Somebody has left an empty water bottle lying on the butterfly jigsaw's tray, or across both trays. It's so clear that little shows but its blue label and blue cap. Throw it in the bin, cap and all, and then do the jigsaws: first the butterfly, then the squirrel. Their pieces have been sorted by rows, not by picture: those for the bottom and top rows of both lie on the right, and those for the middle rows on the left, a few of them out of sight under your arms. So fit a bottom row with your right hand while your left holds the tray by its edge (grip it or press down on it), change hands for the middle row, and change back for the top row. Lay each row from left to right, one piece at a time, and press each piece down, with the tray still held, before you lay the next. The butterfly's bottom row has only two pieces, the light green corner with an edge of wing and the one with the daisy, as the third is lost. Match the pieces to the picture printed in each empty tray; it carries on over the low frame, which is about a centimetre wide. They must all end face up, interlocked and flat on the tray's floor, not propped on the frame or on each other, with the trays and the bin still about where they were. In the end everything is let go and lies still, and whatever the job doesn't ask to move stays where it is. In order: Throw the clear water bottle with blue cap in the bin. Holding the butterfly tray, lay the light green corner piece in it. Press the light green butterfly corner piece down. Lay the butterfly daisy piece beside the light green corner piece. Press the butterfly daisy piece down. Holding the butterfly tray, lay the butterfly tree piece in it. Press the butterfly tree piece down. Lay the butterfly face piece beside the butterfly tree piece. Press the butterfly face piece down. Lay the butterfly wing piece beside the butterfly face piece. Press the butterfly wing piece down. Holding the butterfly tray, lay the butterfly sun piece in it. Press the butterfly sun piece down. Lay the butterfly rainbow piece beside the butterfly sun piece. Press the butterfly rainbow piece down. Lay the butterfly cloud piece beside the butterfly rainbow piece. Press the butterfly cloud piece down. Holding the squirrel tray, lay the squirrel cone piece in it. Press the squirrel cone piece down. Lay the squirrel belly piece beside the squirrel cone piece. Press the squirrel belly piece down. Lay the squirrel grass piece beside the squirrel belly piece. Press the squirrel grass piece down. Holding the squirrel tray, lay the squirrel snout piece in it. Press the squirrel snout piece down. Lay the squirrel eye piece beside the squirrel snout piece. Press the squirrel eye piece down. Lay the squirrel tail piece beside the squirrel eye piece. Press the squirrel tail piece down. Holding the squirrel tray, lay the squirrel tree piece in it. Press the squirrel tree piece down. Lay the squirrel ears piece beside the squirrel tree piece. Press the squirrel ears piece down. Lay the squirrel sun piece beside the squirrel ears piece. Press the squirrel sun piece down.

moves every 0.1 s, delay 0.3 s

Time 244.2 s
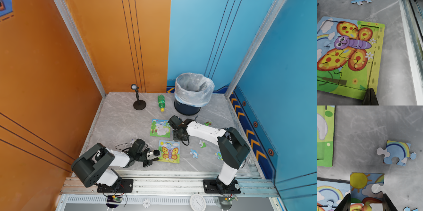C551 R531710353503597525600498498039 L499720321581558504505500400000

R460493487502509502500 L494510495496499505500
R473492491502508501500 L494510495496499504500
R476492492502508501500 L494510495496499504500
R479492493502507501500 L494510495496499505500
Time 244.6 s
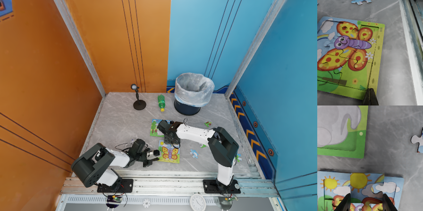C551 R517712348503597525600499494039 L499720321581558504505500400000

R477493493503506501500 L493510495496498505500
R482492494503505501500 L493510495496498505500
R489495496503504501500 L494510495496499505500
R495498499502504501500 L494510495496499504500
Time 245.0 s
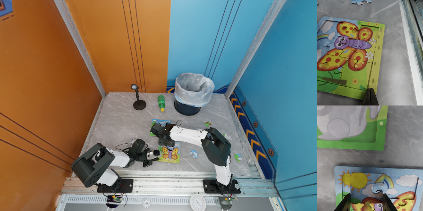C551 R510713346504597524599499489039 L499720321581558504505500400000

R496500500502503501500 L494510495496499504500
R496502500502502501500 L494510495496499505500
R496504499502502500500 L493510495496498505500
R496503499502502500500 L493510495496498505500
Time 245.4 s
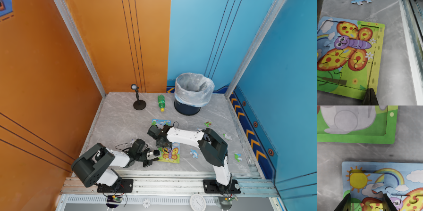C551 R508714345504597525599499488039 L499720321581558504505500400000

R495502499503502501500 L494510495496499505500
R496502498503502501500 L494510495496499505500
R496499499503501501500 L494510495496499504500
R495496499503501501500 L494510495496499505500
